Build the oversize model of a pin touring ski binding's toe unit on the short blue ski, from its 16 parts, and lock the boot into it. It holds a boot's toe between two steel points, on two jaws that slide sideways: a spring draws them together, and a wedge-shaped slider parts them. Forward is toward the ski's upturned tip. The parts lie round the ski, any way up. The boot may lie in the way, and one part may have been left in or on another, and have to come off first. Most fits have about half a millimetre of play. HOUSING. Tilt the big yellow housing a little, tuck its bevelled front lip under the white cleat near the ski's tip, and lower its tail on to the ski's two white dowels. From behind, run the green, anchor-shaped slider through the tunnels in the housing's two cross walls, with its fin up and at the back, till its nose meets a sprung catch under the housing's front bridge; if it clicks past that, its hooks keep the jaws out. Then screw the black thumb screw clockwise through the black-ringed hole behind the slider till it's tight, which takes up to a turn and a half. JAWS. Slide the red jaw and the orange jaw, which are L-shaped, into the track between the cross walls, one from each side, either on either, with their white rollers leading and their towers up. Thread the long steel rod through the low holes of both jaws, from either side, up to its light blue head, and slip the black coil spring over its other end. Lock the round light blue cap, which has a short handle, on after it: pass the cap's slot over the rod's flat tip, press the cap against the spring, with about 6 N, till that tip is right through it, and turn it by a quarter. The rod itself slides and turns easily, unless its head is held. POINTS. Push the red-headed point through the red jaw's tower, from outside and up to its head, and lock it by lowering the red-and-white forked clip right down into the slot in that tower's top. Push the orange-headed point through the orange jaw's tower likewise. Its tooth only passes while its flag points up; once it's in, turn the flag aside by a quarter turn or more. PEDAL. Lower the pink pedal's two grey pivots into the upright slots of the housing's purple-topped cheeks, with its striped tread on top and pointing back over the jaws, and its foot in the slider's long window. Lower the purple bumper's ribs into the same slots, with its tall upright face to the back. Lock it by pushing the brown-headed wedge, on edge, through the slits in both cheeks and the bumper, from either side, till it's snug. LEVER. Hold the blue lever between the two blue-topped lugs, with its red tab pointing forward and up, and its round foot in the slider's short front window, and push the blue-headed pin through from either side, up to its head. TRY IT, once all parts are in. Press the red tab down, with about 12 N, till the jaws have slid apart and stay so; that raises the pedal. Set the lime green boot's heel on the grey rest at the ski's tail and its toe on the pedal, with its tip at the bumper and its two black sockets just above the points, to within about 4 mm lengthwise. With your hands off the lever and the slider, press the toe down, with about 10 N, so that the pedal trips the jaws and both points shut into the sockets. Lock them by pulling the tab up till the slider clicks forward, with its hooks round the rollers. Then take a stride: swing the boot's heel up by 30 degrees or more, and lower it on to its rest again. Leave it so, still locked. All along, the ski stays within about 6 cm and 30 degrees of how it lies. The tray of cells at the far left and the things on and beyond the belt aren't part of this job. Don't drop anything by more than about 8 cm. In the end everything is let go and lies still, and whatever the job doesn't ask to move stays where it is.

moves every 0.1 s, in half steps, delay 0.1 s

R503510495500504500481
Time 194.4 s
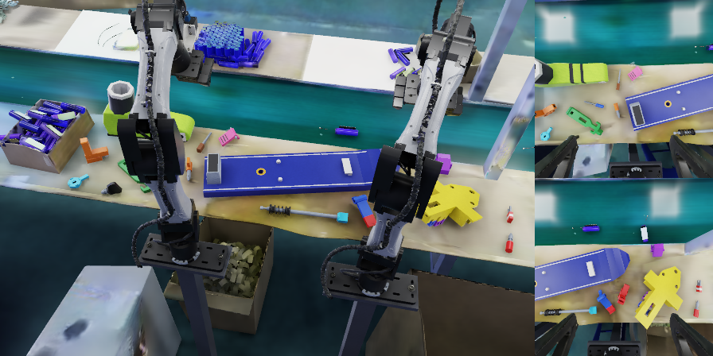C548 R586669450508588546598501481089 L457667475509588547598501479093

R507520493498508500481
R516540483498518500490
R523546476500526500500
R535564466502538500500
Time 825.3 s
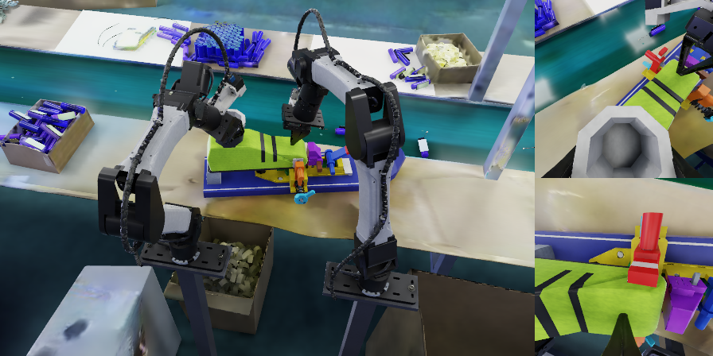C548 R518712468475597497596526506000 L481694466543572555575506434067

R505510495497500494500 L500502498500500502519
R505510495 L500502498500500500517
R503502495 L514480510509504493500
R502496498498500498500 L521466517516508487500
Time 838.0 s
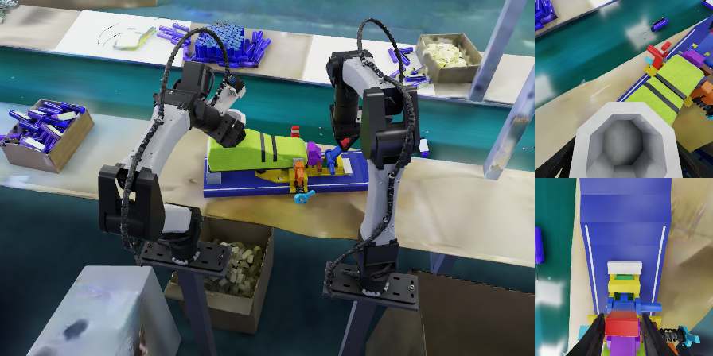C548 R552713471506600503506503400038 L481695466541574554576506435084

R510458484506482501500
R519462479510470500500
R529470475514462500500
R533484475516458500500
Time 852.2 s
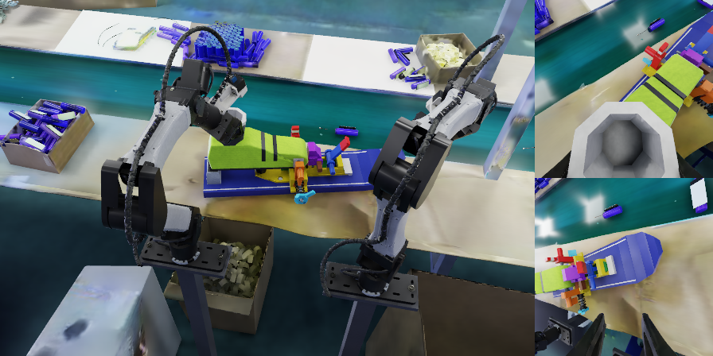C548 R585697452465581547586548482038 L481695467543574552573507432068

L500502498500500502521
L498496502
L499494504
L499494504
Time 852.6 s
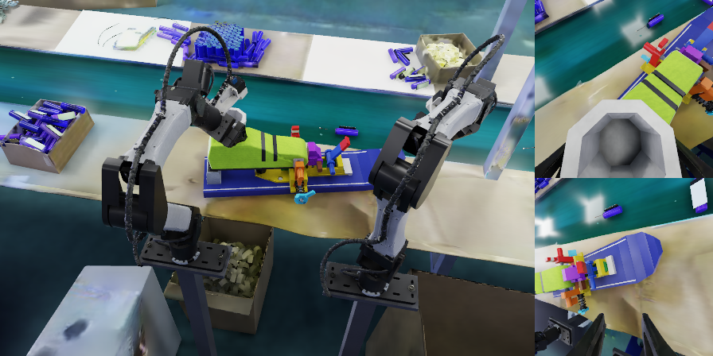C548 R585697452465581547586548482038 L481697467543575550572505431089

L499494504
L497496507
L497496507
L499498506
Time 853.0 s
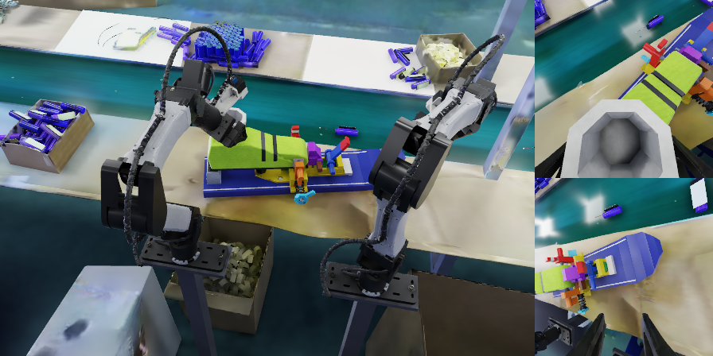C548 R585697452465581547586548482038 L481696467542575551572506431089

L499498504
L499498504
hold
hold
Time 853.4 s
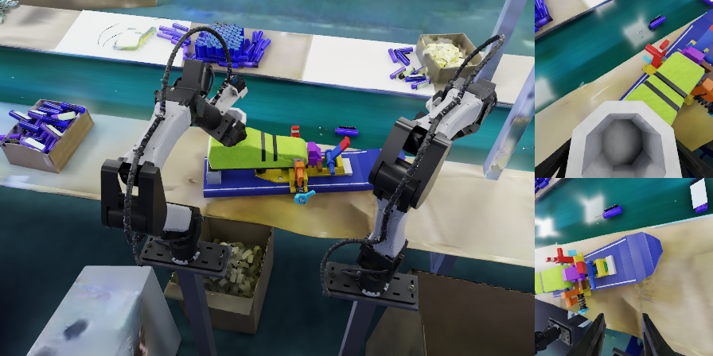C548 R585697452465581547586548482038 L481696467542574552573507432089

L495492495
L492486489
L487478482
L485470478
L484464476
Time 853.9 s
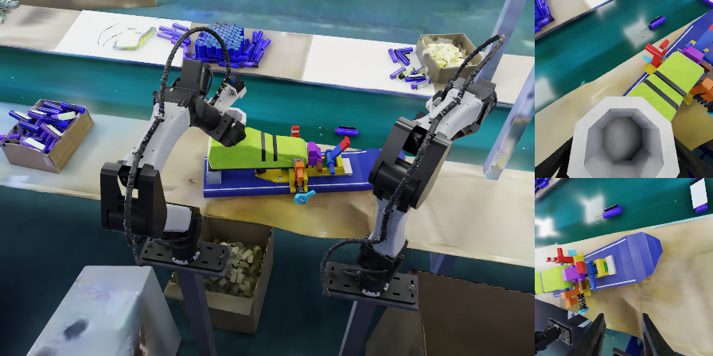C548 R585697452465581547586548482038 L479695466541574553574507433089

L488462475497504496500
L490468477491500493500
L491472479487498492500
L491474483484496490500
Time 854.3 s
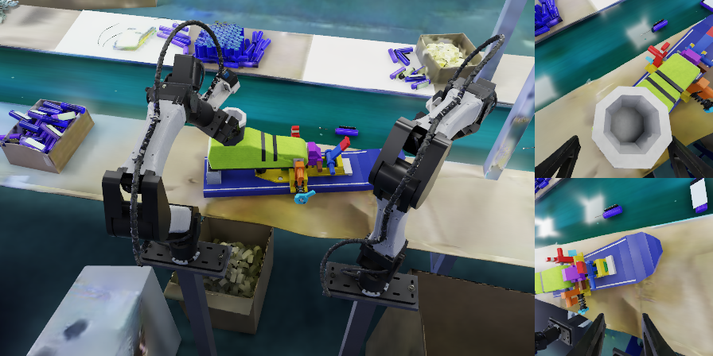C548 R585697452465581547586548482038 L476689464540574553576505435089

L492478487482494489500
L491480491480492487500
L493478495478490485500
L492476499477488483500
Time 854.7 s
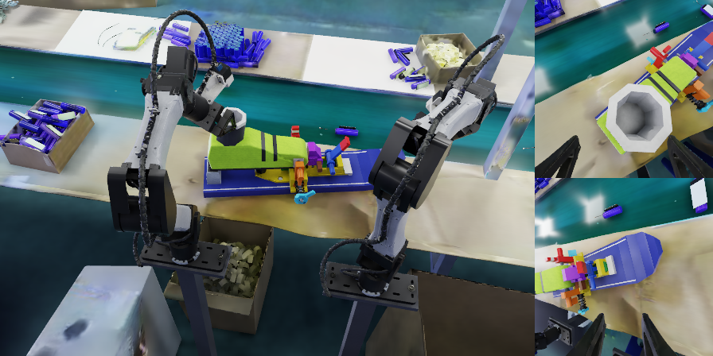C548 R585697452465581547586548482038 L474686465540576550580498440089

L492476501477486483500
L488474504475484482500
L487472508471482480500
L482466515466478475500
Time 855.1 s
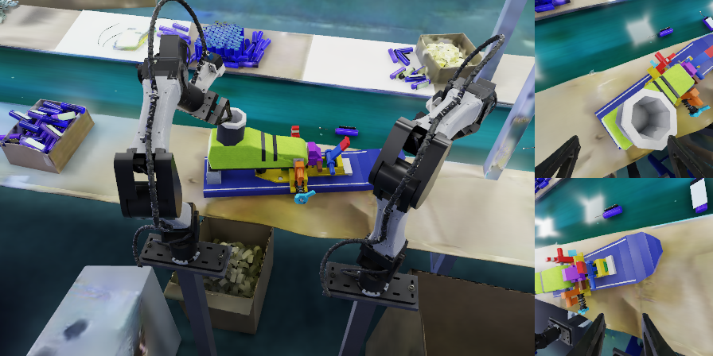C548 R585697452465581547586548482038 L471683468540578547584489447089

L478464517461474472500
L478462517457470468500
L480462515454470466500
L485466506459472468500
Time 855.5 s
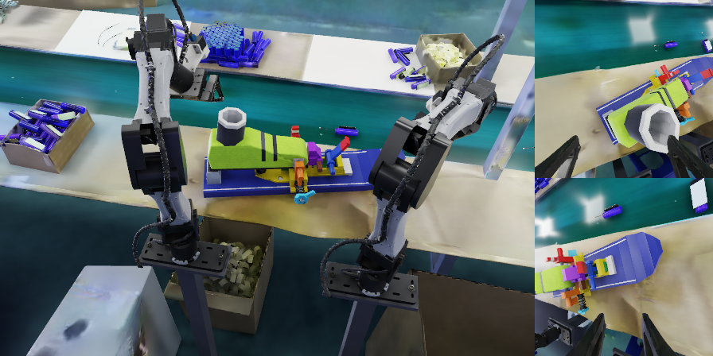C548 R585697452465581547586548482038 L465677476542581541589472464089

L490472500461476472500
L498480490468482475500
L502482490472486478500
L506490485479492483500
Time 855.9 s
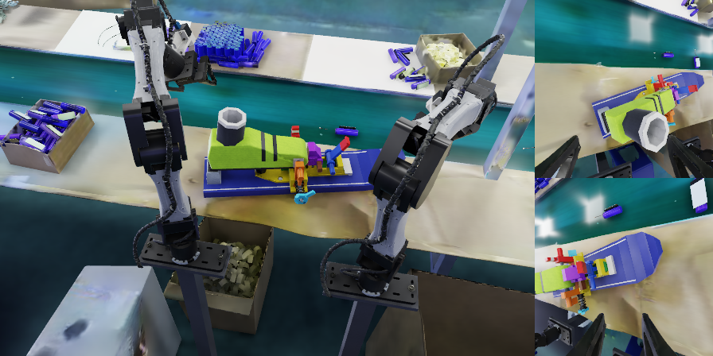C548 R585697452465581547586548482038 L462673479545582536589460479089

L508494485486496486500
L508496485490498489500
L508496487491498491500
L508496489493500491500
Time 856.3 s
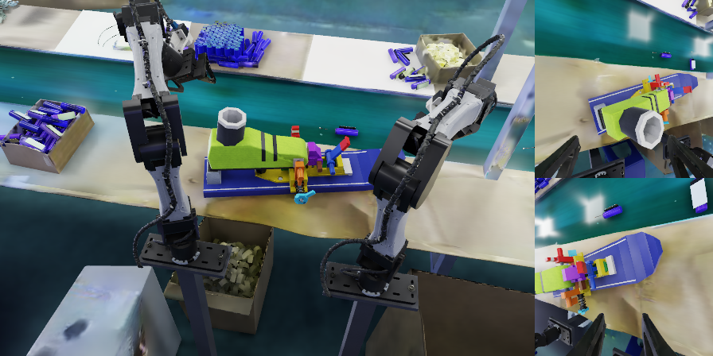C548 R585697452465581547586548482038 L462673478546582534589458482089

L506496489493500491500
L505496491495500493500
L503496495
L504498497
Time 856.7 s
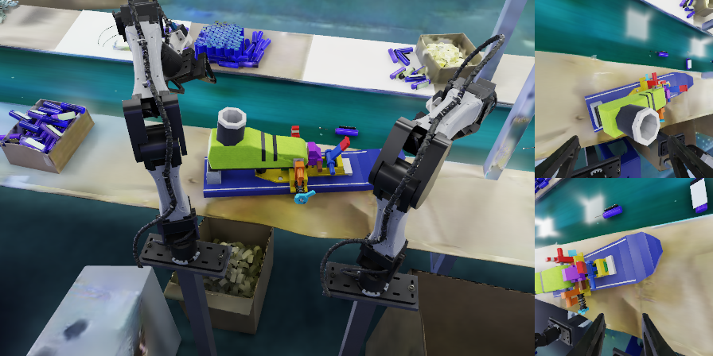C548 R585697452465581547586548482038 L463672477549581532587454484089

hold
hold
hold
hold
